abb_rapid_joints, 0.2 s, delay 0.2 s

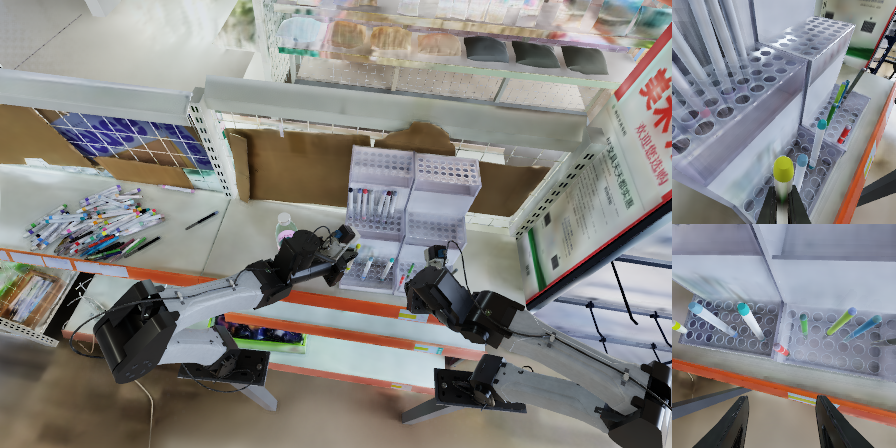R joints 58 54 42 -44 23 47, 185 -135 147, 61 23 -76, 14 -97 -19, 48. L joints -45 70 32 14 8 4, 250 23 163, 54 -74 -40, -81 -59 0, 9. Camera -157 44 926, 54 3 -84, 9 -100 2
T_ROB_R: MoveAbsJ [58.4,54.2,42.0,-43.7,23.1,46.8], vmax, fine, tool0;
T_ROB_R: g_MoveTo 48.2;
T_ROB_L: MoveAbsJ [-45.4,70.0,32.1,14.2,7.7,3.5], vmax, fine, tool0;
T_ROB_L: g_MoveTo 9.2;

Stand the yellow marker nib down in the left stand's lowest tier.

T_ROB_R: g_MoveTo 48.7;
T_ROB_L: MoveAbsJ [-45.5,70.0,31.8,14.2,7.7,3.5], vmax, fine, tool0;
T_ROB_L: g_MoveTo 2.9;
